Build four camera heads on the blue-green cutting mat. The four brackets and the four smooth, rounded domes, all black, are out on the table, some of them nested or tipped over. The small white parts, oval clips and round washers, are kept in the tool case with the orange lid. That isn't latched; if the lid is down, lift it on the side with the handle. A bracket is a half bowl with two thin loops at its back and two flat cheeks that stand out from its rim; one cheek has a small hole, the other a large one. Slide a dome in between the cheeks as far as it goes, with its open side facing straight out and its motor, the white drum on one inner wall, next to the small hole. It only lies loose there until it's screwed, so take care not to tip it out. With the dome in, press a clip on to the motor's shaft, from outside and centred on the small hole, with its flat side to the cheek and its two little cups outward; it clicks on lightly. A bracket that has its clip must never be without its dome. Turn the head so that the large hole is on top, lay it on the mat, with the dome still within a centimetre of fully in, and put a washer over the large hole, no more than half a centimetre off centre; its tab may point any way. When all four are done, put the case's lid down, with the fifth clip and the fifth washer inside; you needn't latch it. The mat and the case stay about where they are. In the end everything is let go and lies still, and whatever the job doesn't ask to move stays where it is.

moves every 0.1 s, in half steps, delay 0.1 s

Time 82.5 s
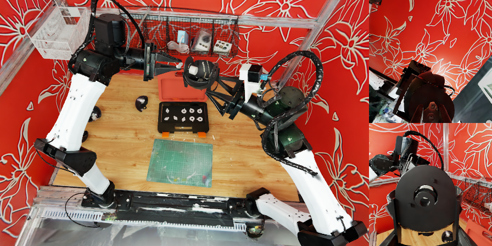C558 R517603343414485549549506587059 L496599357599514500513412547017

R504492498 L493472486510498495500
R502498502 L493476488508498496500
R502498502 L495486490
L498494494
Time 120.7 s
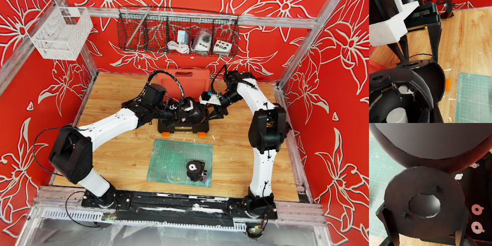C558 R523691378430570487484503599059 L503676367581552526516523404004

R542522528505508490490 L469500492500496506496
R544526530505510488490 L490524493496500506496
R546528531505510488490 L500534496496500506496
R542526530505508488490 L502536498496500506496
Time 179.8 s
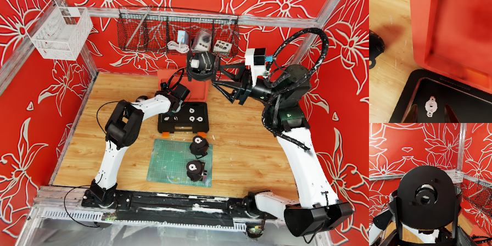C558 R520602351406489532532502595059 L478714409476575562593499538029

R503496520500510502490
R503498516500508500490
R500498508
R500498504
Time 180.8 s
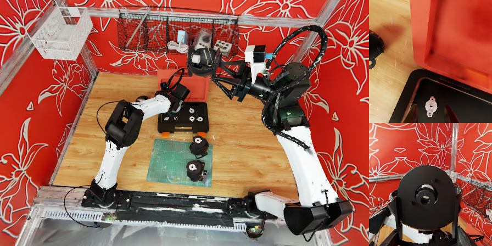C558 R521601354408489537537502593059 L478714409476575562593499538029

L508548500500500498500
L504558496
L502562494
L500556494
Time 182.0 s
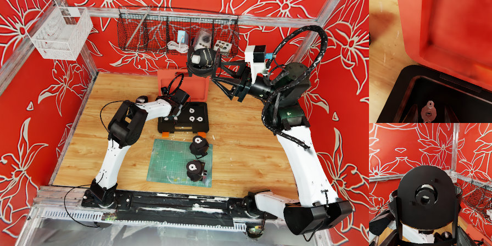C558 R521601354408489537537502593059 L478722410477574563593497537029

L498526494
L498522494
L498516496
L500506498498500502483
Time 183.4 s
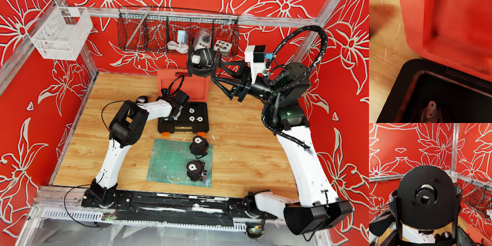C558 R521601354408489537537502593059 L478725408475577559593501537017

L530386492499510474500
L533350478502512456500
L534322468503516442500
L529308452502518432500
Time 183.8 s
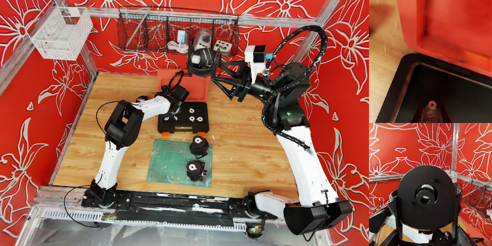C558 R521601354408489537537502593059 L481715405487581557594492533017

L521312443500518428500
L520326437496520428500
L524334431494522428500
L526334428494524426500
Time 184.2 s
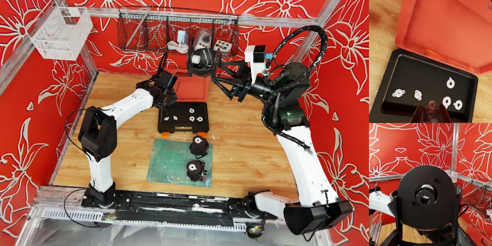C558 R521601354408489537537502593059 L484687399519579558588459526017

L524332425496524426500
L522324425496524424500
L522320423498524424500
L522316423498524422500
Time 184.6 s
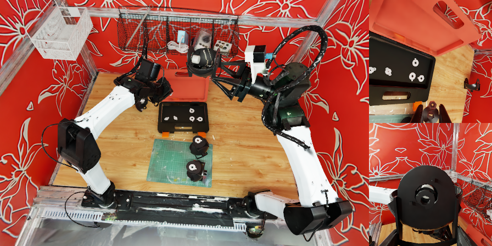C558 R521601354408489537537502593059 L485665391550568554570432521017

L522310425500524422500
L520298427503524420500
L518286429507522417500
L516276427511522417500
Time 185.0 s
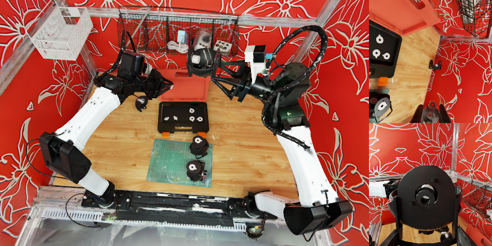C558 R521601354408489537537502593059 L487645382574549547543413523017

L512270425515522417500
L506278424518520421500
L502288424518518425500
L500320430519516439500
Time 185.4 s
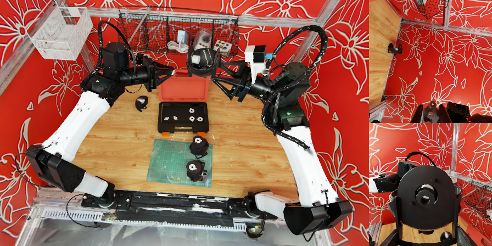C558 R521601354408489537537502593059 L489620376589518542510403520017

L502348434519514449500
L513384441518512463500
L523410441517510473500
L523428445515508483500
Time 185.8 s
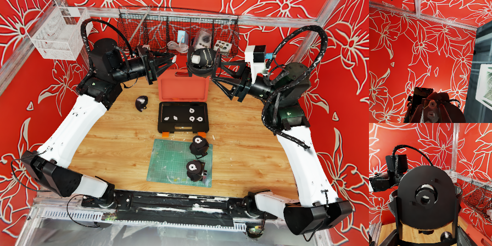C558 R521601354408489537537502593059 L492605371592497538490402518017

L515438453515506487500
L502442464515502489500
L494442468518500491500
L490444472518500491500
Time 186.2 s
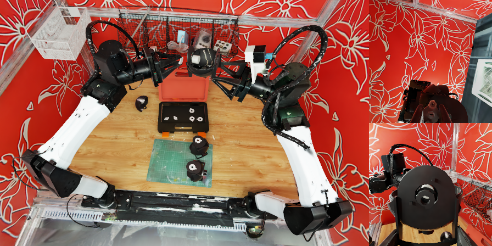C558 R521601354408489537537502593059 L496603367594495535488403520017

L490444472518500491500
L490444472518500491500
L490444472518500491500
L489448475516500491500
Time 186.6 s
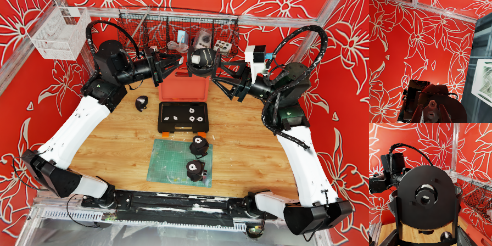C558 R521601354408489537537502593059 L496602367594494535487403519017

L489458477514500493500
L491472484510500495500
L496488492
hold
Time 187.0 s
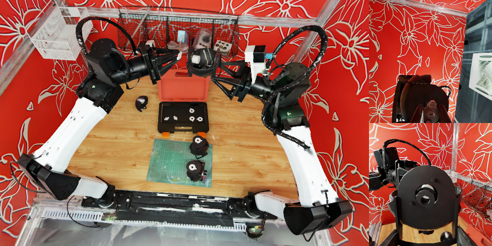C558 R521601354408489537537502593059 L495596363593488534483402512017

L504510506
L504510504
L502510504
L502510506
L502510506
L502510506
L502508506
L502510506
L502508506
L506506508498496500500
L511504509
L520502505
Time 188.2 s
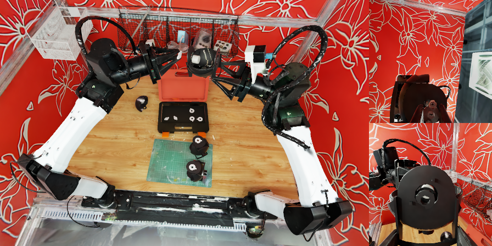C558 R521601354408489537537502593059 L495595364593488534483402511017

L528500500
L528494494500500498500
L524488491
L514484491
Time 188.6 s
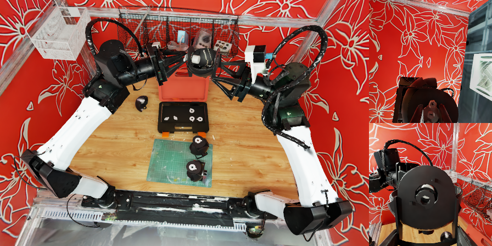C558 R521601354408489537537502593059 L499597364593489534484402513017

L509484489
L508490492
L506494494
L506494496
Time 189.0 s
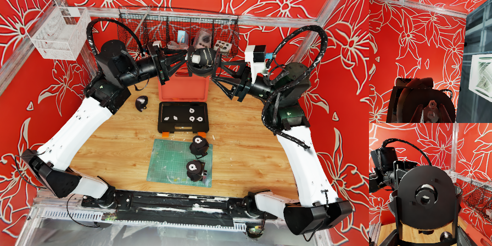C558 R521601354408489537537502593059 L501596363592488536482402512017

L506494496
L508494494
L508496494
L506496496
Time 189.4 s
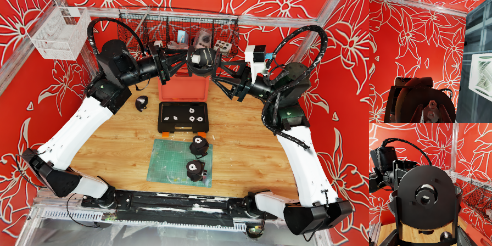C558 R521601354408489537537502593059 L501595363593488536482402511017

L508496494
L506498496
hold
hold
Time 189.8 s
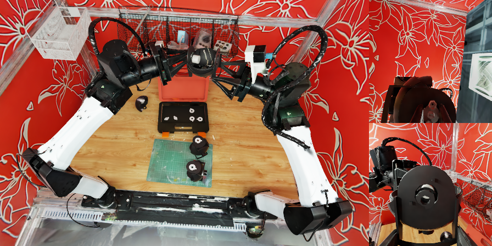C558 R521601354408489537537502593059 L502595362593487535482402511017

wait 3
L502498498500502500500
hold
L500498494502506500514
L499498490502508500512
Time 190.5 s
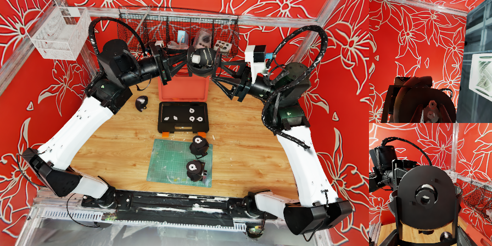C558 R521601354408489537537502593059 L502595362593488536483402512018

L482502497502508500508
R500504500 L464502504502506498500
R500504500 L453506513502504498500
R500504500 L445510521500498498500
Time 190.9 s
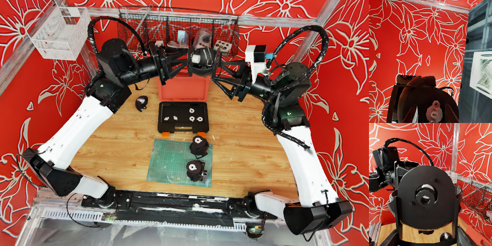C558 R521600354407489536536501593059 L501596363594489533484402512029

R500506500 L457504510
R500506500 L470494498
R500520498494500496490 L479488487504502496500
R500532496490498493490 L481488489
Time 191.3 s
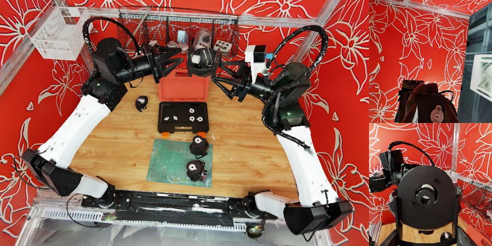C558 R521601354407489536536502593059 L497598367593490534485402513029

R507550484485498483490 L481490491
R514562471481500475490 L482490493
R518570457480502467490 L482490495
R517570445482502463490 L484490495
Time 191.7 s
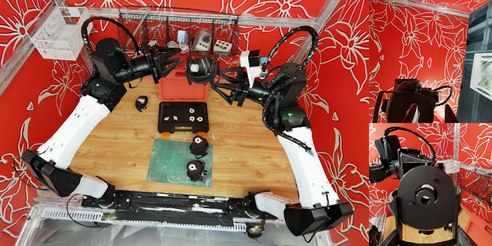C558 R521608353407500536536508593059 L496598366594489534484402513029

R507582440484500459490 L492494496
R497598440481500455490
R479616445481496453490 L500504502
R467622448483492451490 L500504502
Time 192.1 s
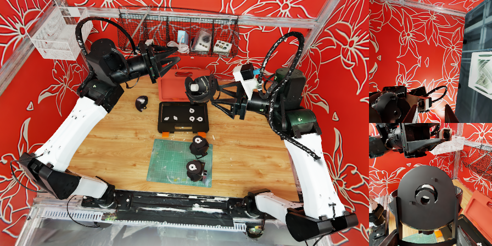C558 R521619344408520535537509592059 L494596365593487534483402511029

R461620454489490453490 L500504502
R460624462493490452490 L500504502
R458628470495490454490
R457626478498488456490
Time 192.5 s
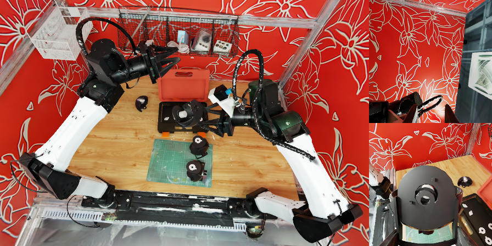C558 R512636335413543524530507595059 L494597365593487534483402512029

R449626485500486456490
R445630487500484456490
R443630489502480458490
R443626491506480460490
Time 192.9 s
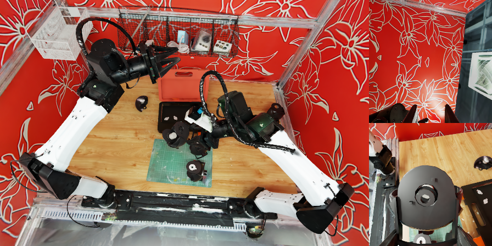C558 R503656329423563513520505598059 L494597365593487534483402512029

R442620497508476461490
R442616497510474463490
R442616499510472463490
R442614497508472463490
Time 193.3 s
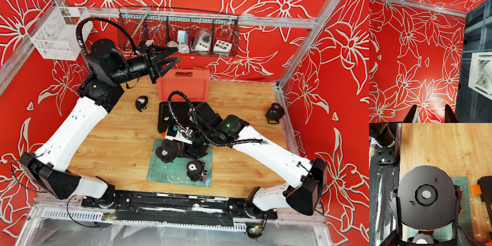C558 R493676326438579503507502600059 L494597365593487534483402512029

R442602499508472469490
R440586501507474476490
R456564504507482488490
R472550506506488494490
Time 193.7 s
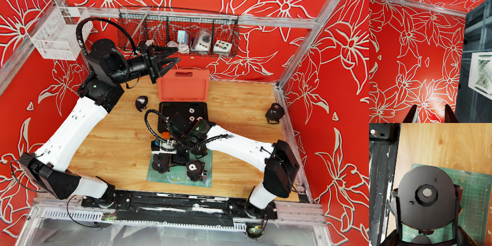C558 R485695324455589495493502600059 L494597365593487534483402512029

R490536503504494498490
R500534500
R504534496
R506530494498496494490
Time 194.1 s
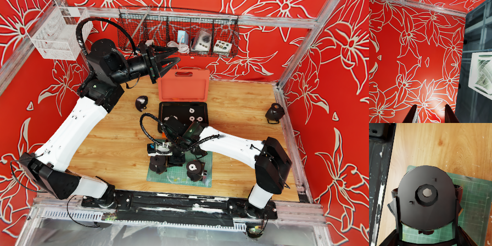C558 R482699325455589497491499600059 L494597365593487534483402512029

R504520494
R504518494
R504514494
R504514494
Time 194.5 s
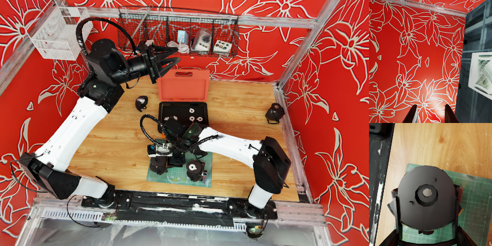C558 R482700325456590496490499600059 L494597365593487534483402512029

R504514494
R504510494
R504506496
R502504496
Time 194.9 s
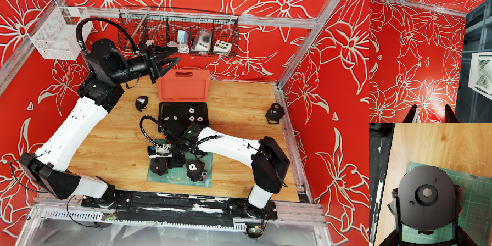C558 R483702325457590496489500599059 L494597365593488534483402512029

hold
hold
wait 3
R508506500499502490490
R516514499501504480490
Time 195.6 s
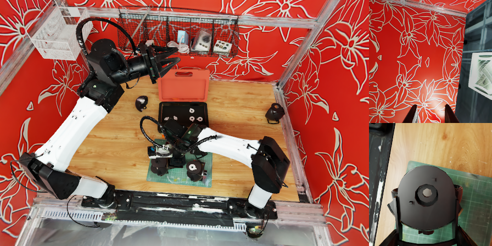C558 R483702325458590495489500599059 L494597365593488534483402512029

R508516500503504474490
R492508506504502472490
R483502511507502478490
R485502511505504484490
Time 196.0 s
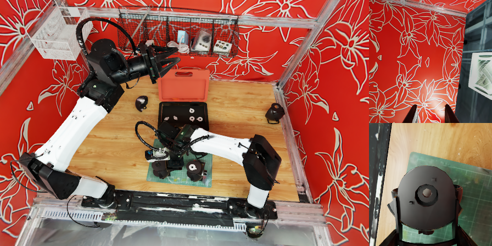C558 R482706323468595494487502599059 L494597365593488534483402512029

R500508506503506488490
R508510506501506490490
R508506508502506494490
R506504508502506494490
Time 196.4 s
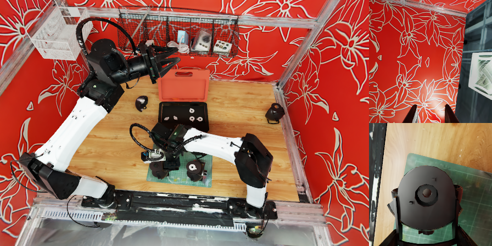C558 R481708323473596495486502599059 L494597365593488534483402512029

R506504506502506494490
R506504508502506494490
R506504508502506494490
R506504508502506494490
R508504506502506494521
R508504506502504494521
R510502503502502494515
R510498499
